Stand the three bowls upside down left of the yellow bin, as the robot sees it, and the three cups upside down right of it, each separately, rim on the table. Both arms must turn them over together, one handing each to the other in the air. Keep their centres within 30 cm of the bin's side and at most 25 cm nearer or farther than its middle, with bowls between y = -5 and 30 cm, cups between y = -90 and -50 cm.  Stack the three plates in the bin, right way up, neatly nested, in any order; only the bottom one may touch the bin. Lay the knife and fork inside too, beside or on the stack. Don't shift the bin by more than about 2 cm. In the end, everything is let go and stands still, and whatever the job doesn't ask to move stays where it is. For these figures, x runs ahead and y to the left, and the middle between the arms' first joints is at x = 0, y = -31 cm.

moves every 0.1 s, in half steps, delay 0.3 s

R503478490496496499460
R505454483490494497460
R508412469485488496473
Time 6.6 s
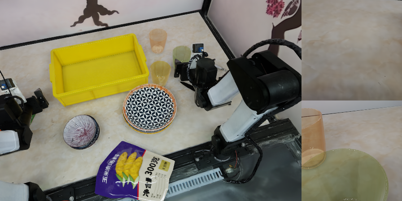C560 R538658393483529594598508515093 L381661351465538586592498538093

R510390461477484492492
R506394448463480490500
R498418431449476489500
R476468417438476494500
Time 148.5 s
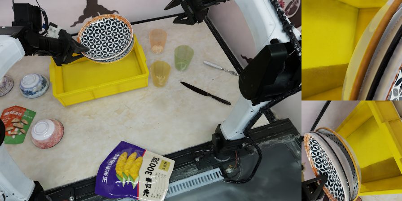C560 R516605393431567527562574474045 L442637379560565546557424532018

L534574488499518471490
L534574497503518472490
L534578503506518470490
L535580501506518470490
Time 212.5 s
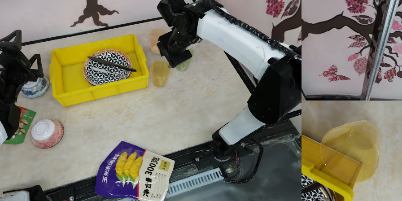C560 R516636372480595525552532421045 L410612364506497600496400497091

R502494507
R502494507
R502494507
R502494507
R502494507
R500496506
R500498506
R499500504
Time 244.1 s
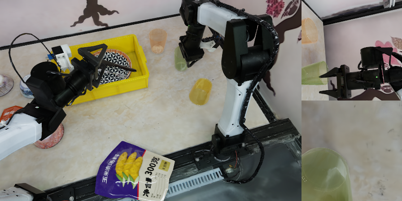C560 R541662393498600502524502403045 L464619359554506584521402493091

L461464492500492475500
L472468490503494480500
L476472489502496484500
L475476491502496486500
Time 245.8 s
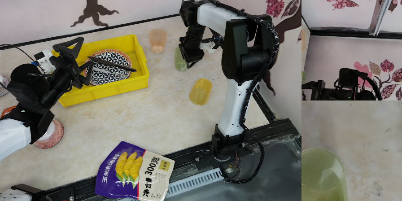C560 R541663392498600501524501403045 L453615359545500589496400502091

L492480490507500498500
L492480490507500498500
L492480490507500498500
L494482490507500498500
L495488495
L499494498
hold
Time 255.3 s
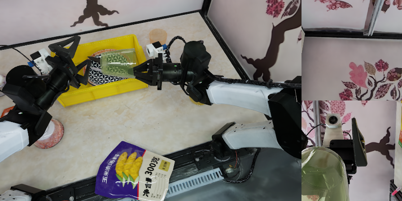C560 R484620347400503501503600499004 L452612358545496589495400498091

R500488492509498506496
R500498494503498503496 L519500492500506500500
R499506496498500499496 L537500485500510500500
R499506496 L562500475498518499500
R499504496 L577500467498522499500
R501500496 L559502474498518499500
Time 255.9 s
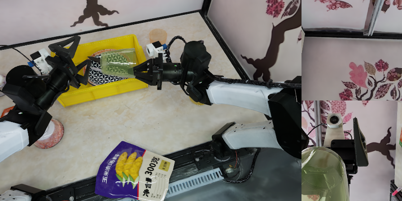C560 R484619347400503501503600499004 L453612358545496589495400498091

R501496496 L550504476498514499500
R501496496 L543504478498512499500
R501496496 L545504477498514499500
R501496496 L541504480498512499500
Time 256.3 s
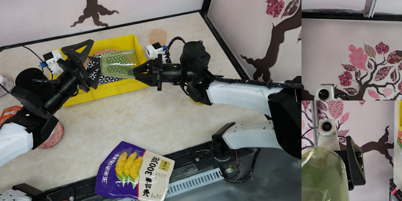C560 R484621347400504500504600497004 L463612354554496584495400498091

R501496496 L529504485498508499500
R501494496 L534504482498512499500
R501494496 L539502477498514499500
R499492498 L544500474500518500500
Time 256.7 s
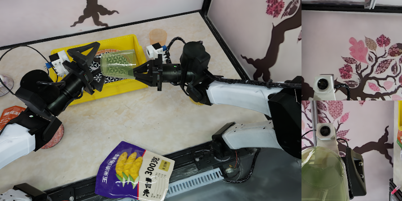C560 R484621347400504501504600497004 L467612352557496582495400499091

R499492498505500503496 L549500472500520500500
R499490498505500503496 L554498469500522500500
R499490498505500503496 L559498466501524498500
R499490496505500503496 L557498465499526498500
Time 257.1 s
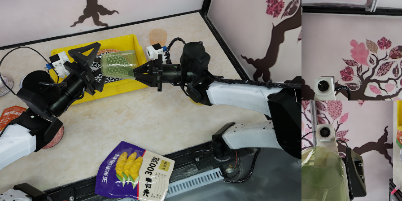C560 R484621347400505501504600496004 L467613352555497583496400499091

R499490496505500503496 L557498465499528498500
R499490496505498503496 L557498465499528498500
R499490498505498503496 L557498465499528498500
R499490498505498503496 L557498465499528498500
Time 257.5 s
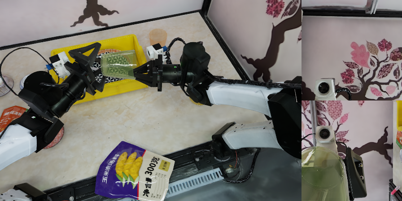C560 R485621347400505501504600496004 L467613352554497584496400498091

R499490498505498503496 L557498465499528498500
R499490498505498503496 L557498465499528498500
R499490498505498503496 L557498465499528498500
R499490498505498503496 L557498465499528498500
R499490498505498503496 L557498465499528498500
R499490498505498503496 L557498465499528498500
R499490498505498503496 L557498465499528498500
R499490498505498503496 L557498465499528498500
R499490498505498503496 L557498465499528498500
R499490498505498503496 L557498465499528498500
R499490498505498503496 L557498465499528498500
R499490498505498503496 L557498465499528498500
R499490498505498503496 L557498465499530498500
R499490498505498503496 L557498465499530498500
R499490498505498503496 L557498465499530498500
R497490497505498503496 L557498465499530498500
R499490498505498503496 L557498465499530498500
R499490498505498503496 L557498465499530498500
R499490498505498503496 L557498465499530498500
R499490498505498503496 L557498465499530498500
R499490498505498503496 L557498465499530498500
R499490498505498503496 L557498465499530498500
R499490498505498503496 L557498465499530498500
R499490498505500503496 L557498465499530498500
R499490498505498503496 L557498465499530498500
R499490498505498503496 L557498465499530498500
R497490497505498503496 L557498465499530498500
R499490498505498503496 L557498465499530498500
R499490498505498503496 L557498465499530498500
R499490498505498503496 L557498465499530498500
R499490498505498503496 L557498465499530498500
R497490497505498503496 L557498465499530498500
R499490498505498503496 L557498465499530498500
R499490498505498503496 L557498465499530498500
R497490497505498503496 L557498465499530498460
R497490497505498503496 L557498465499530498460
R499496498 L555490465501530496460
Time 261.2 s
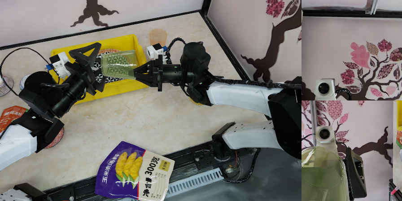C560 R485621347400504501504600496004 L467613352553497585497400498091

R498496499 L559480466502532492460
R496492499 L561484464502532492460
R496490499 L563492465501534496472
R496488499505500505496 L563502465498534499488
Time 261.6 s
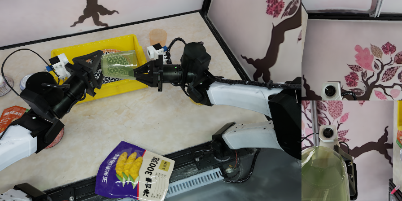C560 R485621346400504501504600497004 L466614352552498586498400500037

R496494499 L563498467500532500500
R496494499 L563498467500532500500
R496494499 L561498466500532500500
R496494499 L561498466500532500500
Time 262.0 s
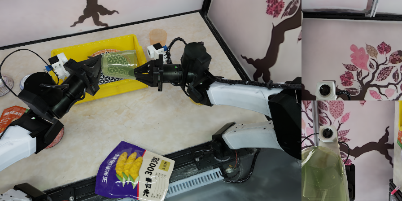C560 R485621346400504501504600498004 L466613352552497585495400499000

R496494499 L561498466500532500500
R496494499 L561498466500532500500
R496494499 L563498467500532500500
R496494499 L563498467500532500500
R496494499 L561498466500532500500
R496494499 L561498466500532500500
R496494499 L563498467500532500500
R496494499 L541500478500526500500
R496494499 L521504489500520500500
R496494499 L504506501500514500540
R496494499 L490508508500508500540
R498494499 L480510513500502500540
R499492502 L475514516500498500540
R501494502 L482514514498498499540
R501496502 L486514513498498499527
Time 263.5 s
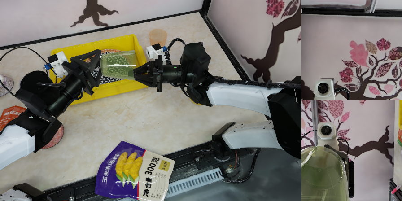C560 R484621346400503500503600497004 L465612352555496584495400499042

R501498502 L488512513498498499511
R501498502 L486514513498496499500
R501498502 L486514513
L488514513498496499500
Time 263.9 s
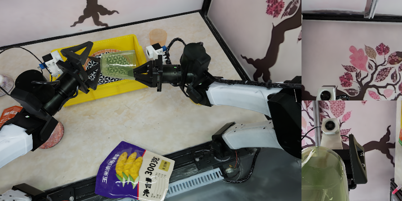C560 R484620346400503500503600498004 L461612353553496585495400498090

L486516513
L488516513498496499500
L493516511
L498512508
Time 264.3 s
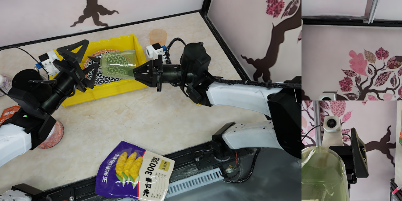C560 R484620346400502500502600498004 L458613355550496586495400498091

L500512508
L500512506
L500512506
L500512506
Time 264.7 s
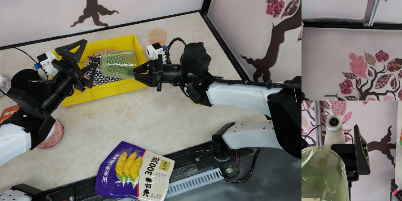C560 R484620346400502500502600499004 L457613355549496587495400498091

L500512506
L500512506
L500512506
L500512506
L499508504
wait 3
L523500492500506500500
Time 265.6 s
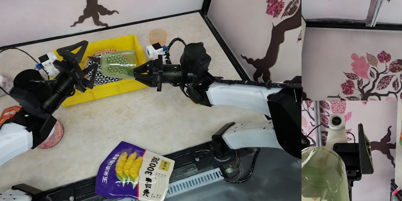C560 R484620346400502500502600498004 L457615356549497587495400499091

L544500483500512500500
L561500473500518500500
L564500469500518500500
L555500473500516500500
L543500478500512500500
L534500482500510500500
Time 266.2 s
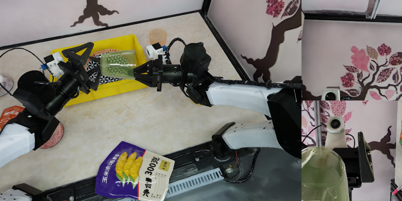C560 R484620346400502500502600498004 L463615354554497584495400499091

L529500485500508500500
L524500486500508500500
L524500486500508500500
L522500487500506500500
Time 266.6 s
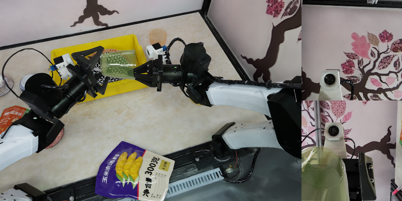C560 R484620346400502500502600498004 L469615350560497580495400500091

L524500486500508500500
L524500486500508500500
L517500490
L512500493
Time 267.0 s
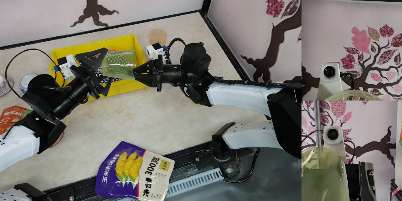C560 R484620346400502500502600498004 L472615349562497578495400500091

L510500494
L510500494
L510500494
L510500494
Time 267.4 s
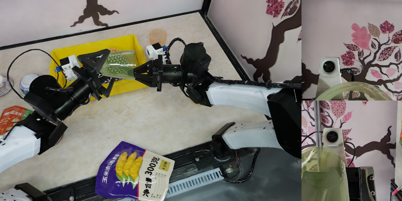C560 R484620346400502500502600498004 L473615348563497577495400500091

L510500494
L507500496
L504500499
hold
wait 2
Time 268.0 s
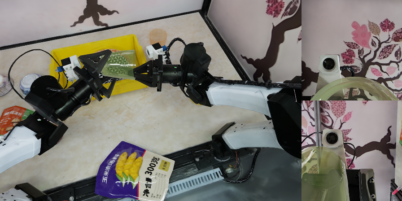C560 R484620346400502500502600498004 L474615347564497577495400500091

L500498500500500500460
L500498500500500500460
L501498498500500500460
L501500498500500500460
L500500500500500500460
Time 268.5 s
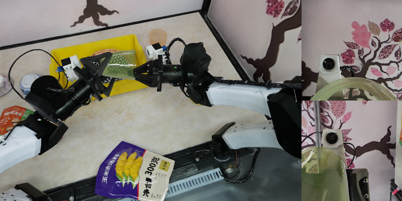C560 R484620346400502500502600498004 L474615347564496577495400500072

L500500500500500500460
hold
hold
hold
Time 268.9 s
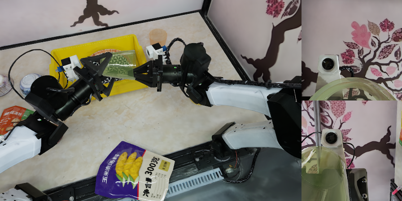C560 R484620346400502500502600498004 L474615347564496577495400500071

hold
R500498500500500500524
R500498500500500500524
R502498501500500500518
hold
R525500500
R550500499
R567504513494506490518
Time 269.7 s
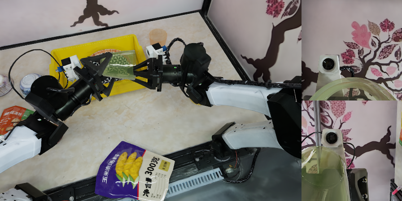C560 R484620346400502500502600498027 L474615347564496577495400500071

R568508526488510482518
R547520541479514472510
R528526557472518466500
R518530565468522465500 L509502504502502507490
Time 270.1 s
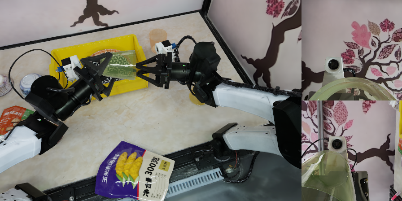C560 R492619350400502507502600500040 L474615347564496577495400500071

R517538571465528462500 L520506509507506514490
R521546576463532459500 L535510517512510526490
R525544577463534459500 L545504524518514534490
R527540577465534460500 L554494531525516540490
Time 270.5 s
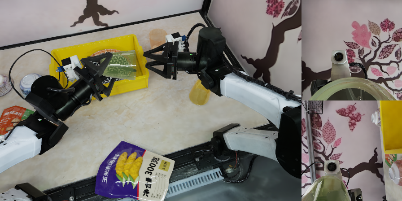C560 R497619360403516517514599491045 L475615347565497576496400500071

R528540574467534460500 L556492531528518545490
R528540574467536460500 L558500530529518547490
R531538572467536460500 L556508529527520548490
R533534573467536460500 L556512529526520550490
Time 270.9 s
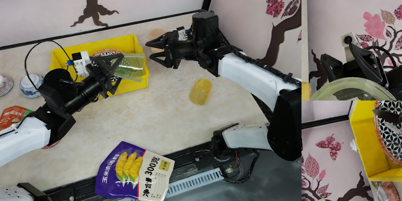C560 R500623374412536530528592474045 L481619351570503572510401494071

R533534571467536460500 L556512529526520552490
R535532569467538462500 L556512529526520552490
R536534565465538462500 L556516529526520552490
R537534564465540462500 L554520529526520552490
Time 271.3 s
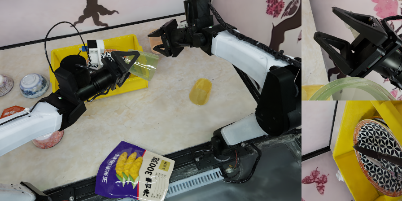C560 R503626387426555539538582457045 L490620356575511565530406481071

R538534562463540461500 L553524528524520552490
R540536558462540463500 L553524528524520552490
R541536554462542463500 L553522528524520552490
R541536548462540463500 L551522528524520552490
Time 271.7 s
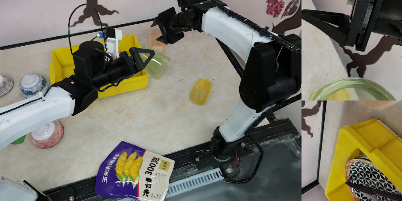C560 R506629402444571544542569442045 L499622362578521560547418467071

R540536544462540463500 L548524529523518554490
R538534529466534466500 L546526531523518554490
R538534514466530470500 L544528530523516554490
R532530488471522478500 L539532531523516556490
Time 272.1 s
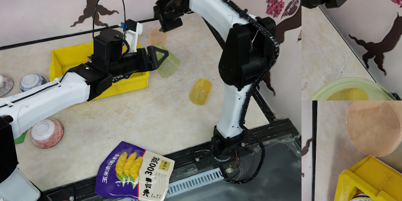C560 R509631416465583544540556427045 L508624367578532554559435452071

R526522474475514483500 L537536531523516556490
R522520464480510489500 L537540531523516556490
R514514471484508492500 L536546530522514558490
R509512475487506494500 L537558531522514558490
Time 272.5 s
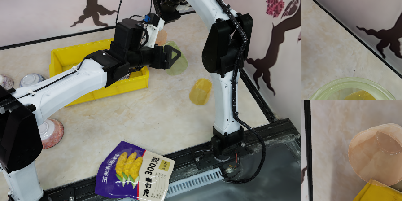C560 R512634424479589540536545418045 L518626372576542550565455439071

R508512477489504495500 L537570533520514557490
R506510479488504497500 L517560521513510545490
R505510481488504497500 L504572518509506537490
R505510481488504497500 L496578515506504531490
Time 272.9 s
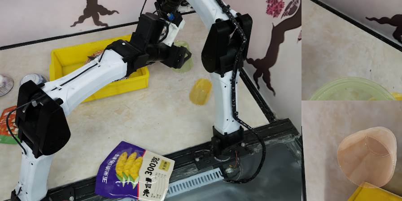C560 R514634422482591538536542416045 L528630377570552550567478429071

R505510481488504497500 L505580522508502525490
R505510481488504497500 L507586520508502517490
R505510481488504497500 L508582517507500512490
R505510483490502497500 L506566516507500506490
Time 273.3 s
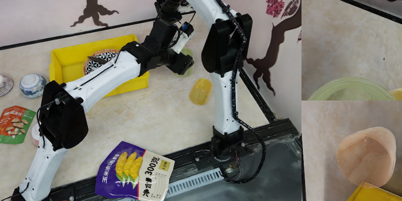C560 R514634422482591538536541416045 L531642380563561548565492424071

R504512485493502496500 L504540518508498502490
R502512486493502496500 L502538517506498502490
R502512486492502498500 L500536515506498502490
R502512486492502498500 L498538514506498502490
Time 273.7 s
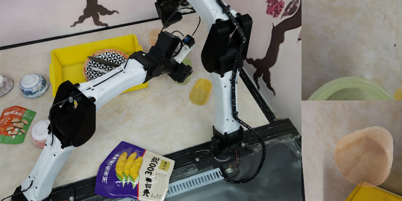C560 R514634421483591537535540416045 L533654381561564547564496423071

R502512486492502498500 L497538512
R502512486492502498500 L496534509
R502512486492502498500 L496530509
R502512486492502498500 L496528509
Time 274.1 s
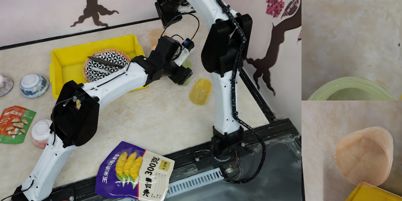C560 R514634421483591537535540416045 L534659381561563548564496423071

R502510486492500498500 L496528509
R501510488493500496500 L496532509
R501508490495500497500 L494532507503498505490
R500506494 L494526507500498506490
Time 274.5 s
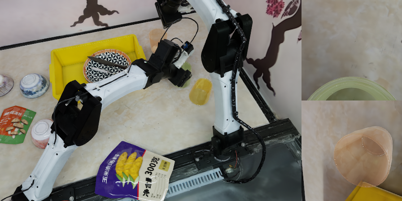C560 R515634421483592536534540415045 L534661382562562548564496423071

R499504496 L494520507500498506490
R499504498 L494514507503498505490
R499504498 L494512507
R499504498 L494512507
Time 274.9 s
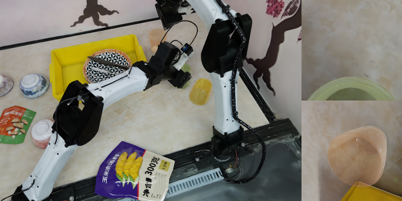C560 R515635420484593534535538414045 L534664382562562548564496423071

R499504498 L494512507
R499504498 L492514506501498504490
R499504498 L492514506501496504490
L493514504501496504490
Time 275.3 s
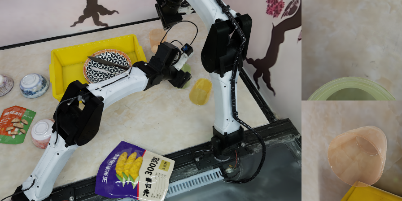C560 R515635420484593534535538414045 L534664382562562548564496423071

L493514504501496504490
L493514504
L495512505
L495512505
L495512505
L495512503
L495512503
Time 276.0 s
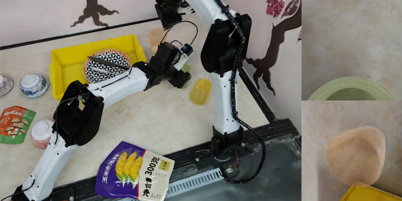C560 R515636420484593534535537414045 L534664382561562549564497423071

L495512505
L495512505
L495512503
L495512505
L495512505
L495512503
L495512503
L495512505
L495512503
L495512503
L495512503
L495512505
L495512503
L495512503
L495512503
L495512503
L495512503
L495512503
L496512501
L496512501
L496510501
L496510499499500504522
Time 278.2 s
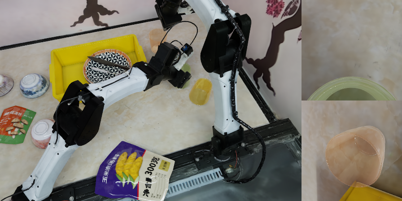C560 R515636420485593534535537414045 L534664382561562550565497424071

L496510499499500504522
L496510499499500504519
L497506497
L492478492
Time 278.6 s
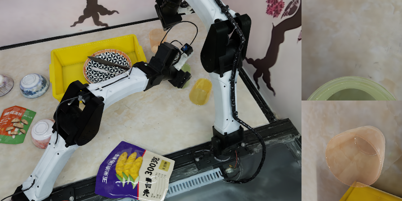C560 R515636420485593534535537414045 L533664383561562550565498424081

L485454488
L478428480
L474394474
L472364474
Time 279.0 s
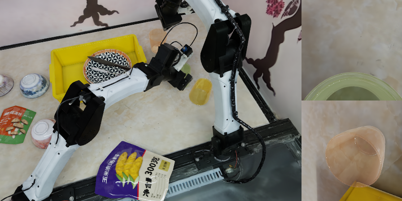C560 R515636420485593534535537414045 L533666383560563550565498424091

R500514500496500499500 L469342475504500493500
R500530500490500497500 L466346472504500491500
R500542500487500494500 L461362469500500492500
R501538498489500495500 L465402474
